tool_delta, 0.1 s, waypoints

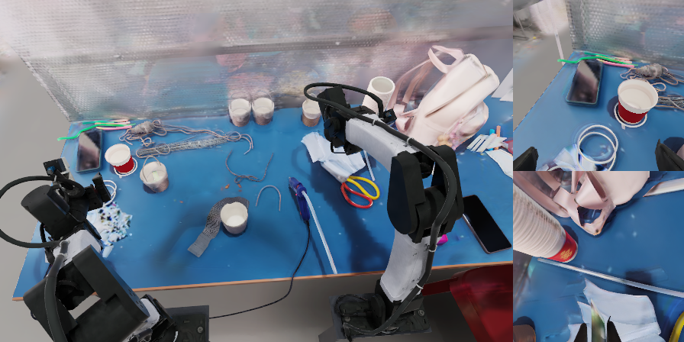R 287 699 568, 58 67 46, 31 34 -89, 12. L -453 674 405, -31 37 88, 94 -1 33, 88. Camera 828, -1 84 54, 100 1 0

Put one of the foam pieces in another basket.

R481454475519530470497 L500500500499500501500
